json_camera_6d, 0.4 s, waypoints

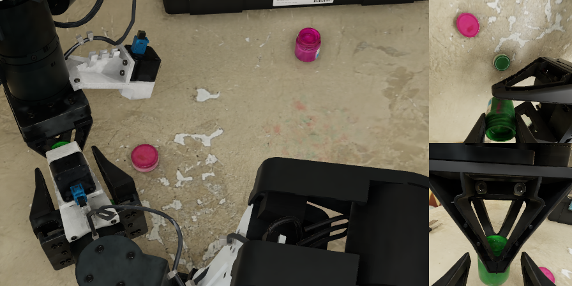R -152 28 722, -42 -75 51, 91 -36 21, 60. L -155 8 708, 9 72 69, 42 60 -68, 32. Camera 716, 0 -54 -84
{"right": {"position": [-0.152, 0.028, 0.722], "rotation": [-0.026, -0.548, -0.836, 0.908, -0.362, 0.209], "gripper": 0.060}, "left": {"position": [-0.155, 0.008, 0.708], "rotation": [0.901, -0.355, 0.248, 0.423, 0.598, -0.681], "gripper": 0.032}}

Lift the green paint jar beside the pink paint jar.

{"right": {"position": [-0.152, 0.027, 0.722], "rotation": [-0.026, -0.548, -0.836, 0.912, -0.355, 0.204], "gripper": 0.054}, "left": {"position": [-0.155, 0.008, 0.709], "rotation": [0.902, -0.350, 0.252, 0.423, 0.602, -0.678], "gripper": 0.015}}
